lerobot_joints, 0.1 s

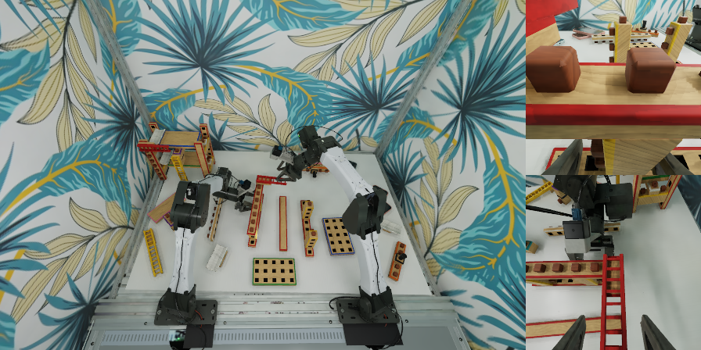R joints 22 133 136 -69 -38 -52, 454 -17 193, 6 70 -71, 99 -13 -4, 53. L joints -10 137 94 -43 74 85, 408 71 55, -15 -95 -27, -99 14 2, 61. Camera -114 65 896, 62 -2 -78, -1 -100 2
{"right_j1.pos": 21.5, "right_j2.pos": 132.8, "right_j3.pos": 136.0, "right_j4.pos": -68.8, "right_j5.pos": -38.1, "right_j6.pos": -52.2, "right_grip.pos": 56, "left_j1.pos": -10.0, "left_j2.pos": 136.8, "left_j3.pos": 94.0, "left_j4.pos": -42.6, "left_j5.pos": 74.2, "left_j6.pos": 84.8, "left_grip.pos": 65}

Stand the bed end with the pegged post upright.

{"right_j1.pos": 21.5, "right_j2.pos": 132.8, "right_j3.pos": 136.0, "right_j4.pos": -68.8, "right_j5.pos": -38.1, "right_j6.pos": -52.2, "right_grip.pos": 57, "left_j1.pos": -10.3, "left_j2.pos": 134.8, "left_j3.pos": 92.3, "left_j4.pos": -40.6, "left_j5.pos": 74.9, "left_j6.pos": 84.1, "left_grip.pos": 66}
